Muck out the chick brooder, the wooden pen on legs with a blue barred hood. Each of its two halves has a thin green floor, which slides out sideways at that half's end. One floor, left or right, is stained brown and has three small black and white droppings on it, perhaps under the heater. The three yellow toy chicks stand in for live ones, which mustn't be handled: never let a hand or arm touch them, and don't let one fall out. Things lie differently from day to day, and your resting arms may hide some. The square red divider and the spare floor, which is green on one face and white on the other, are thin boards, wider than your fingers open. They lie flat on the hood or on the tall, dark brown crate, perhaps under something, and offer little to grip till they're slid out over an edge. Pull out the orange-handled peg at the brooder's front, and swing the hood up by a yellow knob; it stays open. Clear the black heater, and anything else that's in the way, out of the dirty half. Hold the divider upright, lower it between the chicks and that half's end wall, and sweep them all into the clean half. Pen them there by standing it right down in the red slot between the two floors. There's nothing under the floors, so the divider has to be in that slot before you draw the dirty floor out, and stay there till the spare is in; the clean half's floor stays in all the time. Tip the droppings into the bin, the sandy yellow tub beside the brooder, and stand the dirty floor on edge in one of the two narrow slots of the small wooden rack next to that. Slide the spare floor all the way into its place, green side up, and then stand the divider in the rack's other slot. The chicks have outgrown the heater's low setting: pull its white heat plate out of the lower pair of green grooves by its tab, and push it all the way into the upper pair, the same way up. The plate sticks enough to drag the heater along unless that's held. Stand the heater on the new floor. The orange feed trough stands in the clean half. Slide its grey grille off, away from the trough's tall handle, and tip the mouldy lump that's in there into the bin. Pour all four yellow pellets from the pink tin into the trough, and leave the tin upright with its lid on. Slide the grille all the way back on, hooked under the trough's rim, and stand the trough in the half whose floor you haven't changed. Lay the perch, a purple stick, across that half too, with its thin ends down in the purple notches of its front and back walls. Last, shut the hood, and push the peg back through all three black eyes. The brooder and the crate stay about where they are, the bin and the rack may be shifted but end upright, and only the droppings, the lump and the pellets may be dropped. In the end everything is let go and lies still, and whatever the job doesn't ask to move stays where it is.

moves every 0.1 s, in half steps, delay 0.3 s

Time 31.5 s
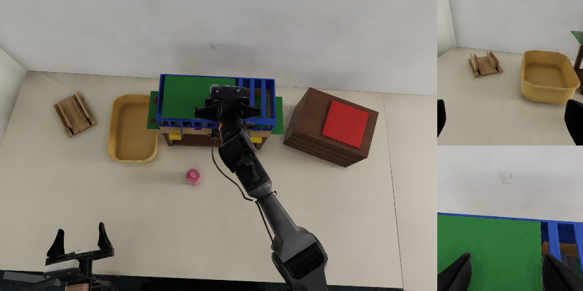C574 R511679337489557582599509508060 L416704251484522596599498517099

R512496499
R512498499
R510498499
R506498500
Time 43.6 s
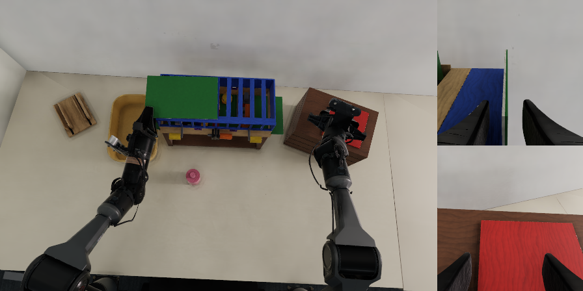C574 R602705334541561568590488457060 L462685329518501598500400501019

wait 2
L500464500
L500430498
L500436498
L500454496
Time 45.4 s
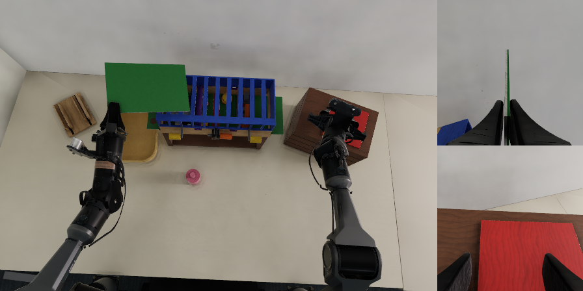C574 R602705334541561568590488457060 L444661322502491600531405491004

L434478466500478534496
L426484472496474538496
L423490482494472540496
L428506500488472541496
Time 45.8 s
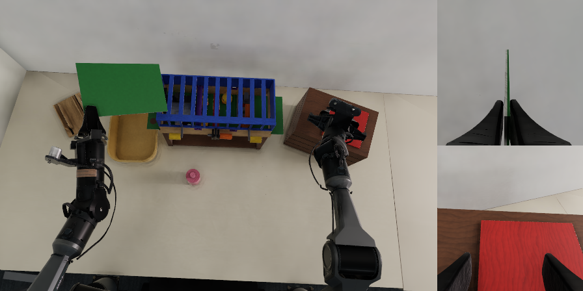C574 R602705334541561568590488457060 L433655317494487599549413492004

L431516512484474541496
L432528530480474537496
L434540544478476535496
L454534537483484525496
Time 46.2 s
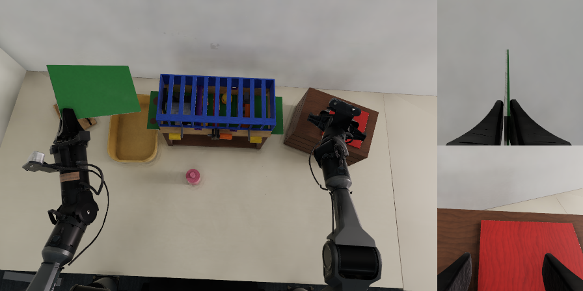C574 R602705334541561568590488457060 L421653315482487597568427503004

L454538537481486523496
L450540541479484523496
L452536537481486521496
L448544537481486521496
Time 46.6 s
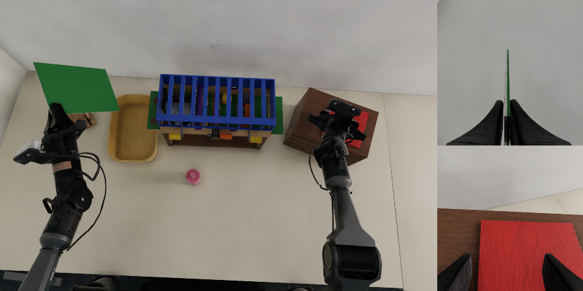C574 R602705334541561568590488457060 L412658320473493596579441518004

L442548537479486521496
L448544535481486521496
L444546533479486521496
L440550533477486521496
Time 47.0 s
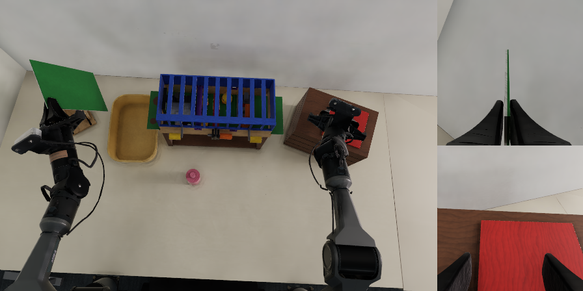C574 R602705334541561568590488457060 L404665326466499594584454530004

L442548529479488519496
L439552527477488519496
L439554525477488519496
L439552523479488519496
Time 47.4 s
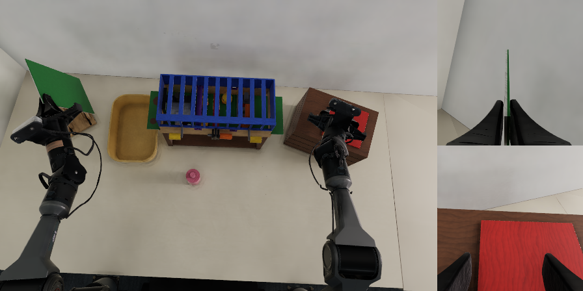C574 R602705334541561568590488457060 L395673332459505591586469540004

L457536514485492513496
L462530510489494511496
L466524508488494509496
L466524508488494509496
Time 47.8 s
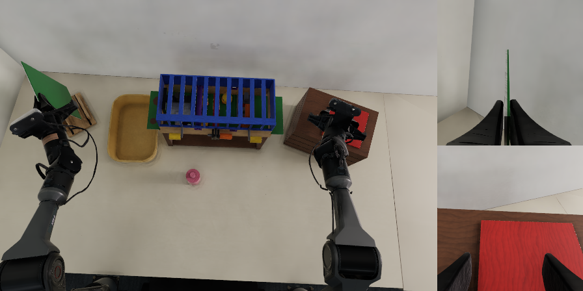C574 R602705334541561568590488457060 L386683336453512587586486549004

L468522506490496507496
L472520506492496504496
L478518505494498504496
L482514505494498504496
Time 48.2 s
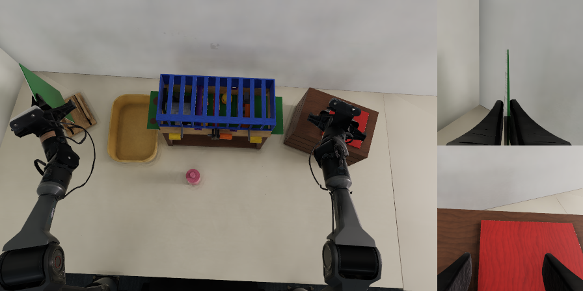C574 R602705334541561568590488457060 L382686337450514586586492551004

L482512503494498504496
L480510503494498504496
L480510503496498504496
L486508503
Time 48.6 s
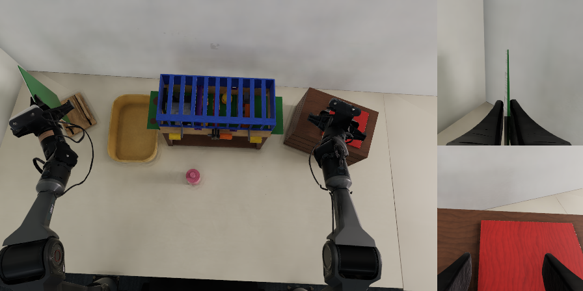C574 R602705334541561568590488457060 L379689338449516584585496552004

L490506501
L492500500
L492496500
L492498498
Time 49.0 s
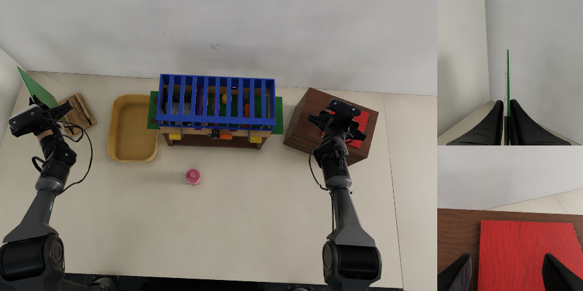C574 R602705334541561568590488457060 L378691338448517584585499553004

L494498498
L494498500
hold
hold
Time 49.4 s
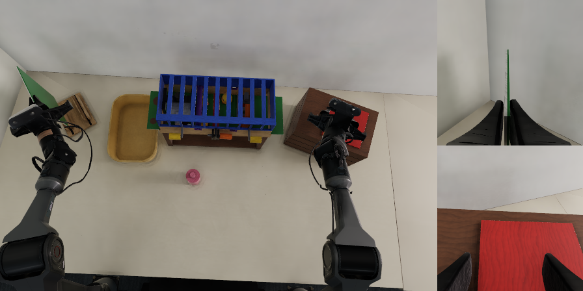C574 R602705334541561568590488457060 L377691338448517584585499553004

hold
hold
hold
L500500494500498498496
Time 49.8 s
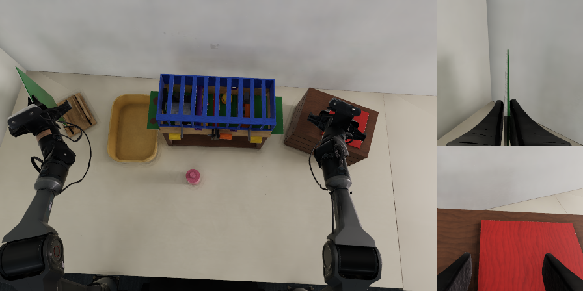C574 R602705334541561568590488457060 L377691338448517583585500553004

L499500488
L499500484498496498496
L499500484
L499500488
L499500490
L502500492
L502502492
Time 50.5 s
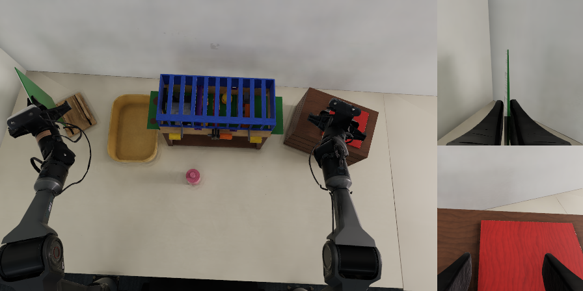C574 R602705334541561568590488457060 L376691337447517583584500554004

L502500492
L500500494
L500500496
hold
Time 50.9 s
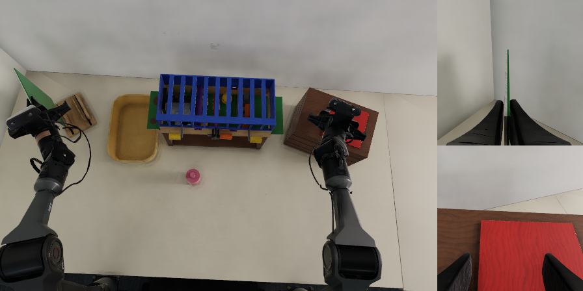C574 R602705334541561568590488457060 L376691337446518583584499555004

hold
hold
hold
hold
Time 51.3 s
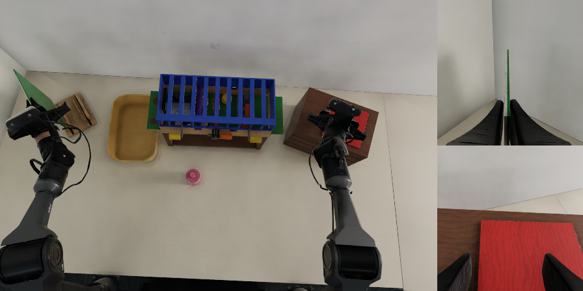C574 R602705334541561568590488457060 L376691336446518582584499555004

L500504502
L502508502502502500496
L500506502
L500506502
L500504504
L500504504
L500514502
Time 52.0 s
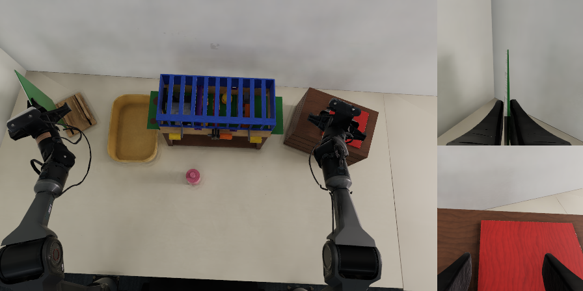C574 R602705334541561568590488457060 L376691336447518583584499554004

L500526502
L500534504
L500540504
L500528504
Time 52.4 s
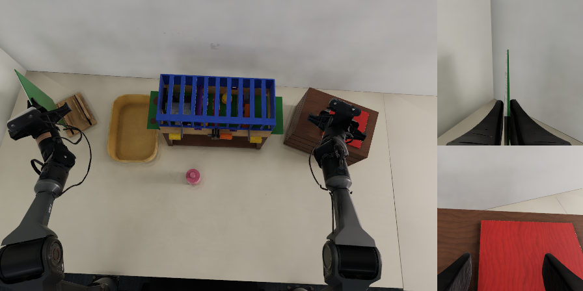C574 R602705334541561568590488458060 L376691336447517583584499554004

L500524502
L500522502
L498524502
L500520502
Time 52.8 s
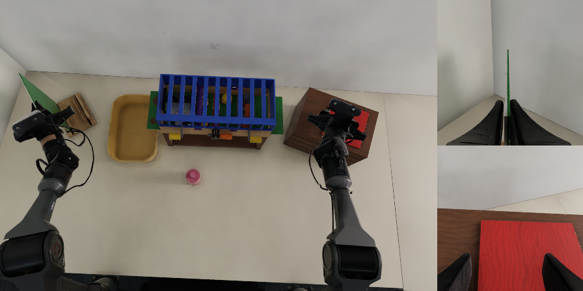C574 R602705334541561568590488458060 L376696336447518583584499554004

L500518504
L500518504
L500522502
L500522502
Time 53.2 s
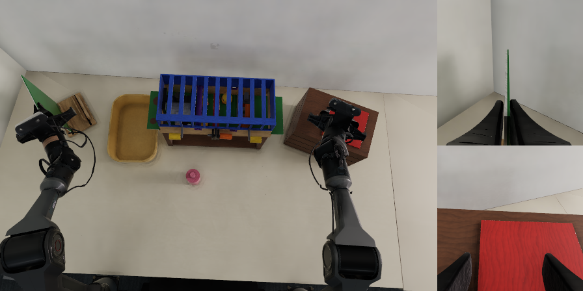C574 R602705334541561568590488458060 L376699336447518583584499554004

L500516502
L500510502
L500506502
L500506502
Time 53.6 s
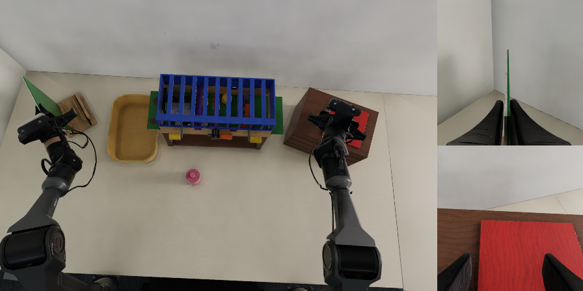C574 R602705334541561568590488458060 L376701336447518583584499555004

L500506502
L500506502
hold
hold
hold
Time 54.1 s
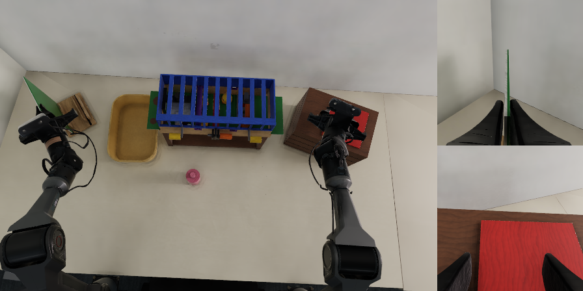C574 R602705334541561568590488458060 L376702336447518583584499554004

hold
R498512500
R498526500
R496532500
R496532502
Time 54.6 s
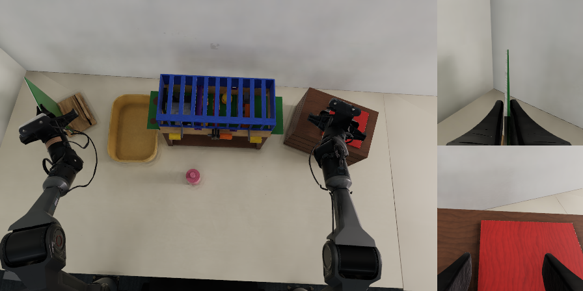C574 R602706334541561568590488457060 L376702336447518583584499554004

R496520502
R494510502
R494504502
R494502500
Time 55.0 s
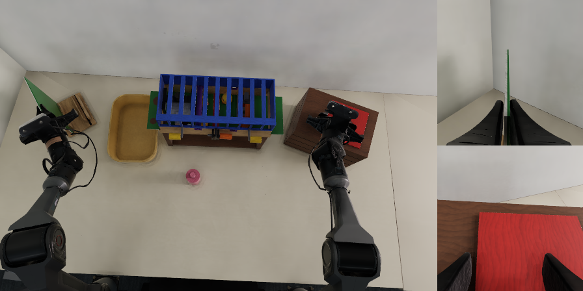C574 R602710334541561568589488457060 L376702336447518583584499554004

R510502495
R524502491
R535502484
R545502480
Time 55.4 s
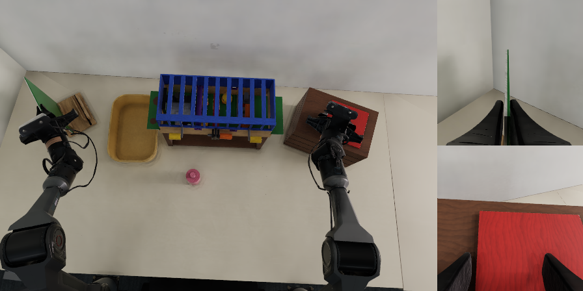C574 R602710334541561568590488457060 L376702336447518583584499554004

R551502475
R553502475
R555502473
R553502475
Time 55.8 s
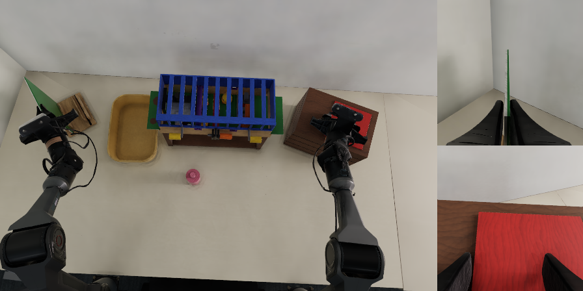C574 R606710333539560570590490458060 L376702336447518583584499554004

R553502475
R551502475
R537502478
R523502483
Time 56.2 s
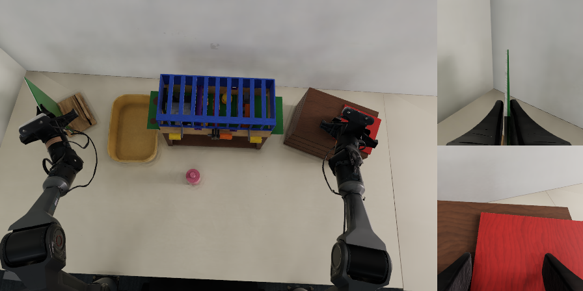C574 R613710330539560570590489458060 L376702336447518583584499554004

R513502487
R507502490
R507502490
R509476489
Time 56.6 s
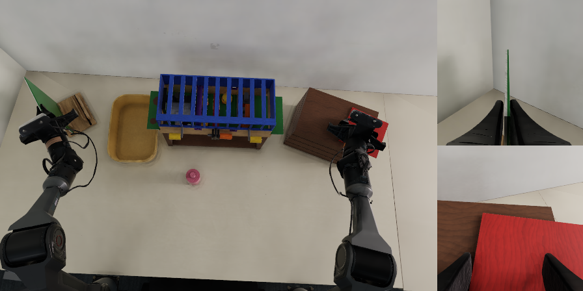C574 R618710328539560570590489458060 L376702336447518583584499554004

R508450492
R506454494
R504458500
R502468504
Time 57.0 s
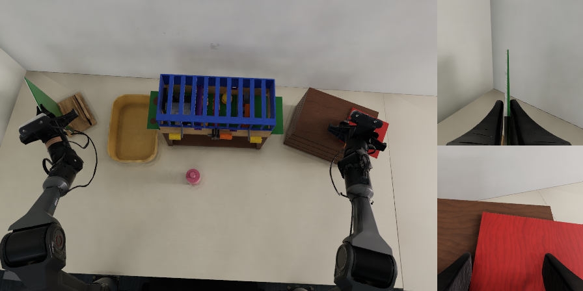C574 R618710328539561569590488459060 L376702336447518583584499554004

R500476506
R502476506
R500476506
R500480504
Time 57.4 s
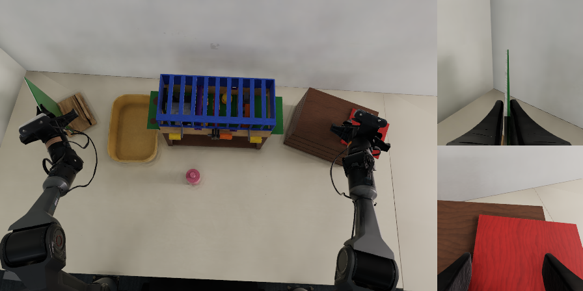C574 R619708326540563567590488458060 L376702336447518583584499554004

R500486502
R498494502
hold
hold
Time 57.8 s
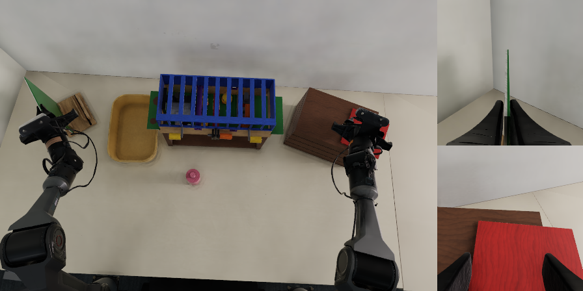C574 R619705327540561568590488458060 L376702336447518583584499554004

hold
L500500500500500500522
L500500500500500500522
L500500500500500500516
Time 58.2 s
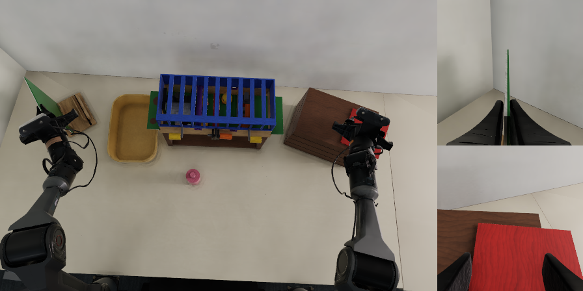C574 R619704327540561568590488457060 L376702336447518583584499554004

hold
hold
hold
hold
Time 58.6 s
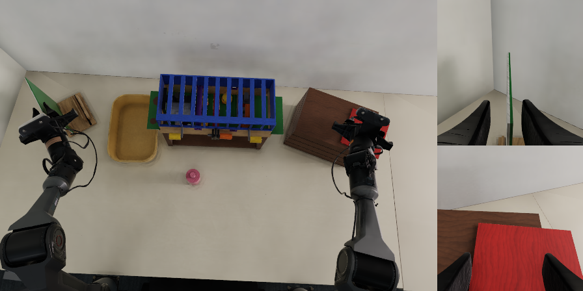C574 R619704327540561568590488457060 L376702336446517583584499554025

R502494470498500498466 L502482498
R503488442498500498466 L502460498
R504484418496500496479 L502444498
R509490435 L500450498
R509498435496494494500 L498470498
